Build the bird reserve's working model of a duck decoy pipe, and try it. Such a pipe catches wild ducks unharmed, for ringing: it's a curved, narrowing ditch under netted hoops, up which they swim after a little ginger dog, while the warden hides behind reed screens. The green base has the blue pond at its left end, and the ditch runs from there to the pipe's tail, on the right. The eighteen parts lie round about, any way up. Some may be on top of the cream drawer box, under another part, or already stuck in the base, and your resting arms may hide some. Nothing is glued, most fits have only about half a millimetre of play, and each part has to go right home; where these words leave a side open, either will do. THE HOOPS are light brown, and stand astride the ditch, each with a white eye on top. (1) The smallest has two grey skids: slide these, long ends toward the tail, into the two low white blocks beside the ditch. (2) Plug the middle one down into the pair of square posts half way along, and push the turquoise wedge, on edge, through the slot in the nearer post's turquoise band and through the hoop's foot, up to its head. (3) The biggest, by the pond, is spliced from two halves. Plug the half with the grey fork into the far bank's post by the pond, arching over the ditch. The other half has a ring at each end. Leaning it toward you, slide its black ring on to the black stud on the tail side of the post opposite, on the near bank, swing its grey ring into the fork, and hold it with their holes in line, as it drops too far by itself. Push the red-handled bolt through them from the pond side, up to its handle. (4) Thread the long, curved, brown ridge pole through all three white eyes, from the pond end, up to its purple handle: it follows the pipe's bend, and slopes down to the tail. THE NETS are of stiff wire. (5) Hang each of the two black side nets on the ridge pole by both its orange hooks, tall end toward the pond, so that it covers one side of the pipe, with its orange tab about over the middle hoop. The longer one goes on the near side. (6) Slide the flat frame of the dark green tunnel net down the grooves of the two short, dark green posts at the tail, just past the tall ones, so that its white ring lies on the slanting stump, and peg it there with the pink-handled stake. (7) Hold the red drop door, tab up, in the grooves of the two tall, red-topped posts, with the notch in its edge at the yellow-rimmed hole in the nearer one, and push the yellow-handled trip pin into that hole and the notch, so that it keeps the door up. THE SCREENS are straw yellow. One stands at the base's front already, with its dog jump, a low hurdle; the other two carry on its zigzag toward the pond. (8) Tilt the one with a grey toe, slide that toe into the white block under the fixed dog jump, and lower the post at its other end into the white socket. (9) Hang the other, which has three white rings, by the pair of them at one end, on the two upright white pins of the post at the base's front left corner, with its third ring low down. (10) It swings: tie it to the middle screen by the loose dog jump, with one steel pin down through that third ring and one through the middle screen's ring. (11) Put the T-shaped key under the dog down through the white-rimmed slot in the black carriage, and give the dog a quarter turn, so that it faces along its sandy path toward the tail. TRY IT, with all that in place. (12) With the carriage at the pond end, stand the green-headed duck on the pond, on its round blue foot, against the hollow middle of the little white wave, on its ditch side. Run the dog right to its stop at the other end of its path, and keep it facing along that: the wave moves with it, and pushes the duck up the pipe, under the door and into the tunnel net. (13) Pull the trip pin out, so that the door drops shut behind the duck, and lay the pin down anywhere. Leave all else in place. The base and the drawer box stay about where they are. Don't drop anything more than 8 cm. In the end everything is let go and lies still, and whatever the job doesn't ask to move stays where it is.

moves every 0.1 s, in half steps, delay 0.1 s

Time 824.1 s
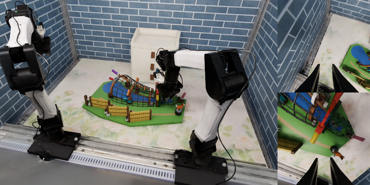C538 R529646425503597524589487543029 L389608462490579560599500517031

R450464531557588534500
R449468532556576537500
R470488533542556529500
R486502531531538520500
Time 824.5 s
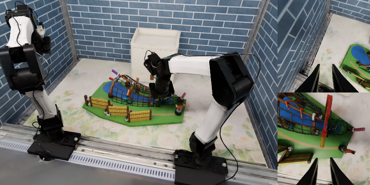C538 R520645424503592540599492511029 L389608462490579560599500517031

R497498532525526513500
R499492528520518509500
R499484528519514506500
R500484524517510505500
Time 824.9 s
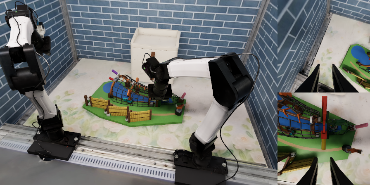C538 R520647426503590543600495503029 L389608462490579560599500517031

R501486522516508503500
R501486522516508503500
R501488518514506502500
R501490513510504502500
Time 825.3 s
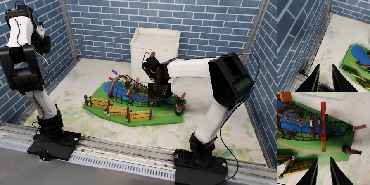C538 R520646428504589546600496500029 L389608462490579560599500517031

R499490506507502503500
R498492504
R498494499
hold
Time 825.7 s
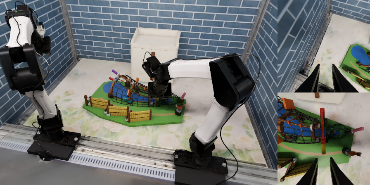C538 R520645429503587550600497498029 L389608462490579560599500517031

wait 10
R499508508
R497516518502500501500
R496516520
R497522523
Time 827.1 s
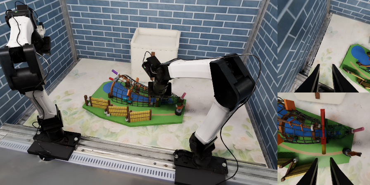C538 R519646429503587550600497498029 L389608462490579560599500517031

R497524523
R499524522
R498520519
R500520515
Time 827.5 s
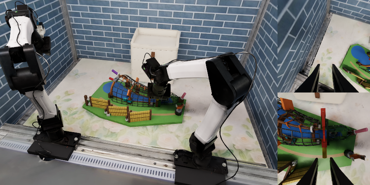C538 R519648431503586550600497498029 L389608462490579560599500517031

R500520515
R503526512496498498500
R503526514
R502520512
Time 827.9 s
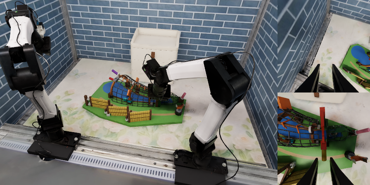C538 R520650432504587550600497498029 L389608462490579560599500517031

R499514508
R499510508
R499510508
R499510508
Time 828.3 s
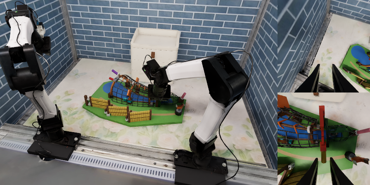C538 R520651432504587550600497498029 L389608462490579560599500517031

R499510506
R499510506
R498506504
hold
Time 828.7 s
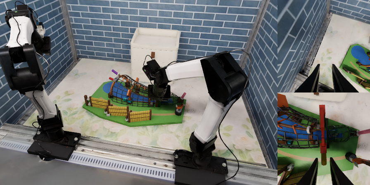C538 R520652433504587549600497499029 L389608462490579560599500517031

hold
hold
hold
R500500500500502500471
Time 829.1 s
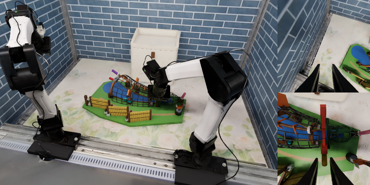C538 R520652433503587549600497499029 L389608462490579560599500517031

R500500500500502500471
R500500500500500500488
R500500500500500500490
R500500500500500500490
R500500500500500500490
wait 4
R499500493
R499500487
R498502484
R502502479
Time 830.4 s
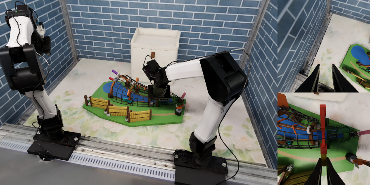C538 R520652433503587549600497499012 L389608462490579560599500517031

R500502474
R501500472
R501500468
R502500466
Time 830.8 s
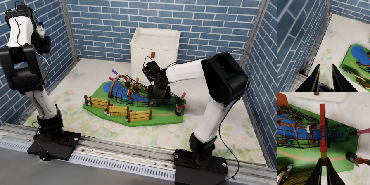C538 R520652432504586551600497498012 L389608462490579560599500517031

R502500466
R502500466
R501500468
R500500470
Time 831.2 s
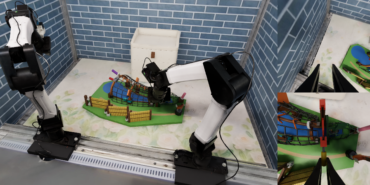C538 R520652429504586551600497498012 L389608462490579560599500517031

R500500474
R502500479
R503498484
R502498486
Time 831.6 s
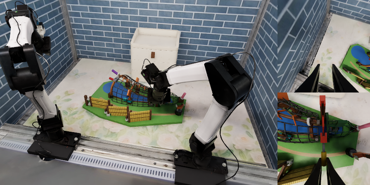C538 R520653428504586550600496498012 L389608462490579560599500517031

R502498486
R500496489
R500494496
R500494500
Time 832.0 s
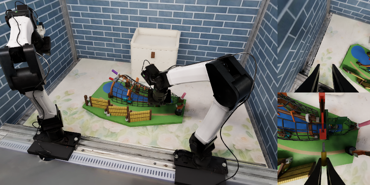C538 R520653426504587549600496499012 L389608462490579560599500517031

hold
hold
hold
R496502479497494497490
R494502458493488495490
